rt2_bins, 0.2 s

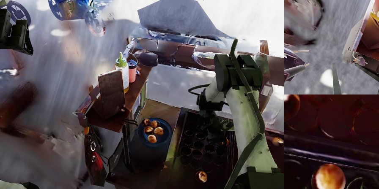R 374 -351 -244, -16 -48 -86, -98 20 7, 56. L 269 269 304, 47 0 -88, -2 -100 -1, 92. Camera -130 -11 542, 72 -1 -70, -4 -100 -3

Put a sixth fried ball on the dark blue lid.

0 128 128 124 128 128 129 99 128 128 128 128 128 128 0
